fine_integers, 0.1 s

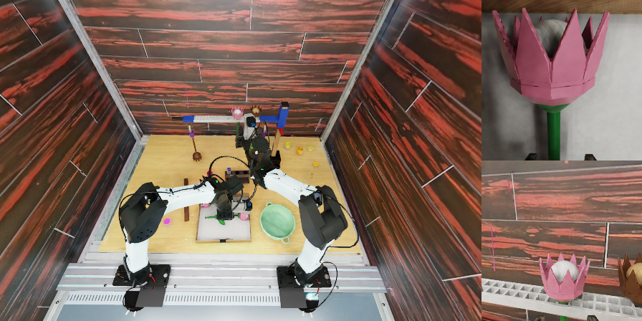R 491 -66 346, 95 27 15, 27 -96 0, 26. L 232 -15 38, -1 -21 -98, -100 -1 1, 29. Camera -112 -47 859, 63 -2 -78, 0 -100 2
49086,-6570,34556,-19005,-2626,-22179,2552,23167,-1510,3774,21229,-20923,2104,2876

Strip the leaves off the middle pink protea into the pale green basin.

49095,-6580,34575,-18988,-2618,-22189,2694,23502,-2125,3012,21416,-20742,2299,2840
